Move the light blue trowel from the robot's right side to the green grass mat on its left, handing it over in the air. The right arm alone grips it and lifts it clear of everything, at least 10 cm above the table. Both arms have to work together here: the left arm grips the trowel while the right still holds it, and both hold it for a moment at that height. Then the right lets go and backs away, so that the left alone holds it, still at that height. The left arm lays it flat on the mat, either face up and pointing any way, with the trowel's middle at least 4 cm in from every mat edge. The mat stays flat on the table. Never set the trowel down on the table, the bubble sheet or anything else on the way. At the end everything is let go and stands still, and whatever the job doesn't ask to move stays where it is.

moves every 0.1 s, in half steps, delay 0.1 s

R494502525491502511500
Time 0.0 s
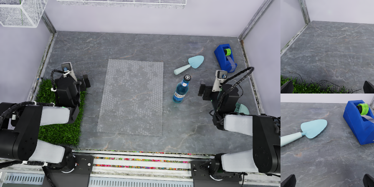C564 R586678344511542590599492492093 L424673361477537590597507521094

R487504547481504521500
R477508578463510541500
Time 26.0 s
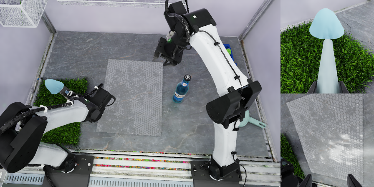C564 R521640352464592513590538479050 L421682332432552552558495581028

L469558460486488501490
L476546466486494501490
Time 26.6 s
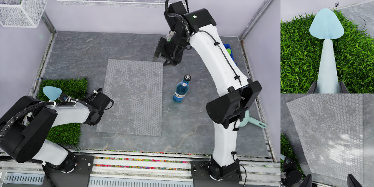C564 R522640352464592513590538479050 L419688329430553549553492584028

L482524469480498505490
L482524469480498507490
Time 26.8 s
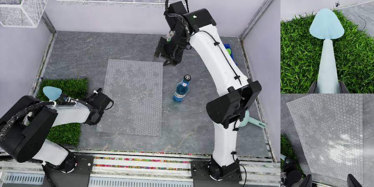C564 R522640352464592513590538479050 L419689329430553549553491584028

L480524467480498507490
L480522469480498507490
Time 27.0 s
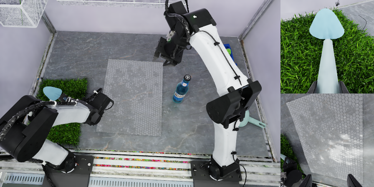C564 R522640352464592513590538479050 L418689329430553548553493585028

L484514477486498505490
L493506488492500503490
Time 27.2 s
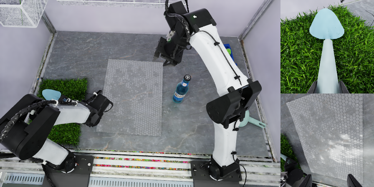C564 R522640352464592513590538479050 L417691326429554545552498585028

L498502496
hold
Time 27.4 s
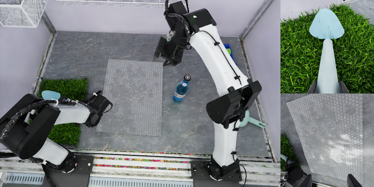C564 R522640351464592513590538479050 L416692326429554544552499585028

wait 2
L500500500498500500529
L500500500500500500529
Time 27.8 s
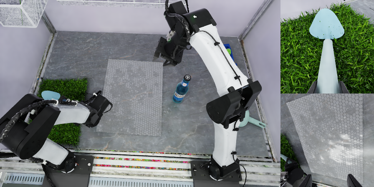C564 R522640351464592513590538479050 L416692325429554544552500585029

L500500500500500500525
hold
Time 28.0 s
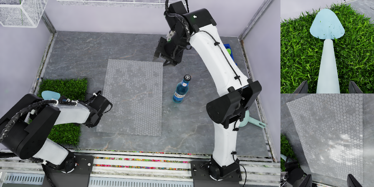C564 R522640351464592513590538479050 L416692325428554544552500585055

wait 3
L504480500
L506462500
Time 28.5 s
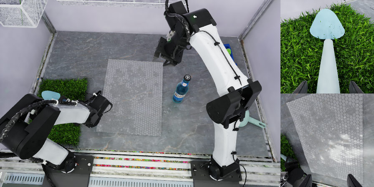C564 R522640351464592513590538479050 L416692325428554543552501585056

L516438495
L528422492
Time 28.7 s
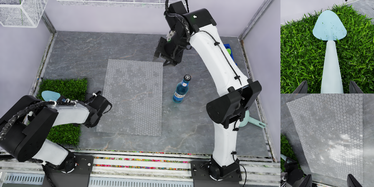C564 R522640351464592513590538479050 L416690324428555543552502585056

L537428483
L536440471
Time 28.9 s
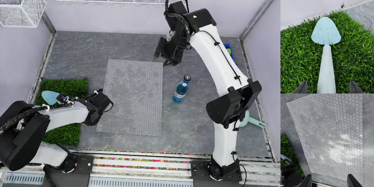C564 R522640351464592513590538479050 L419684325429554545553499585056

L522460468
L512472473498494502500
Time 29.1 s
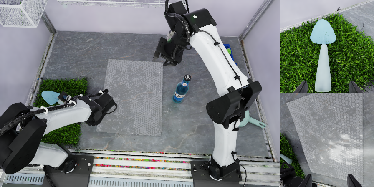C564 R522640351464592513590538479050 L422680324430554546554499584056

L503482480498494502500
L501488490
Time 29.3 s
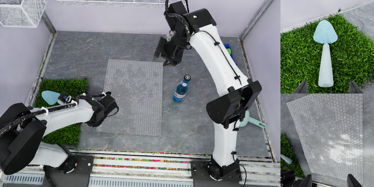C564 R522640351464592513590538479050 L423678322429554544553500585056

L504492496
L506492500
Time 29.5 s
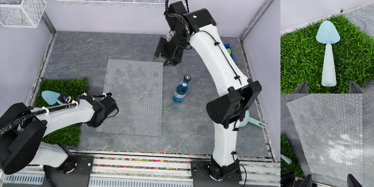C564 R522640351464592513590538479050 L422678321428554543552501585056

L506494502
L508494501
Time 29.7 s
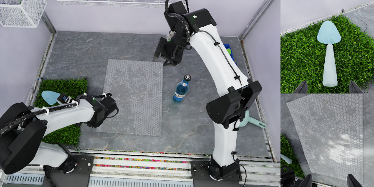C564 R522640351464592513590538479050 L422677321428554543552501586056

L506496502
L504498500
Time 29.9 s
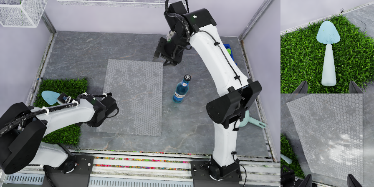C564 R522640351464592513590538479050 L423677321428554543552501586056

L500498500
hold
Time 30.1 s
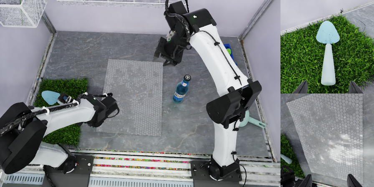C564 R522640351464592513590538479050 L423677321428554543552500586056

hold
hold
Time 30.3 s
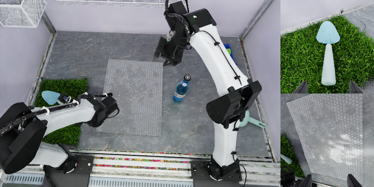C564 R522640351464592513590538479050 L423677321428554543552501586056

hold
hold
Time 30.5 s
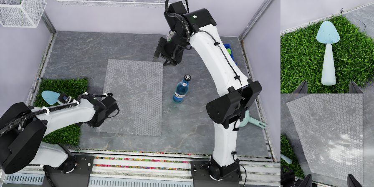C564 R522640351464592513590538479050 L423677321428554543552501586056

hold
hold
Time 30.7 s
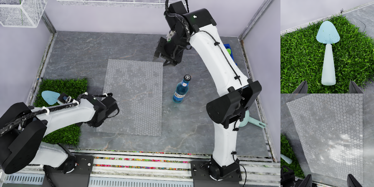C564 R522640351464592513590538479050 L423677321428554543552501586056

hold
hold
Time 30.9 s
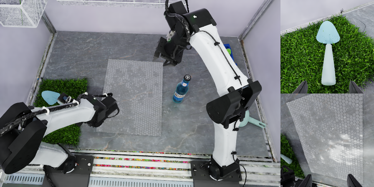C564 R522640351464592513590538479050 L423677321428554543552501586056

hold
hold
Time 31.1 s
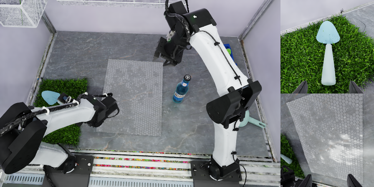C564 R522640351464592513590538479050 L423677321428554543552501586056

done
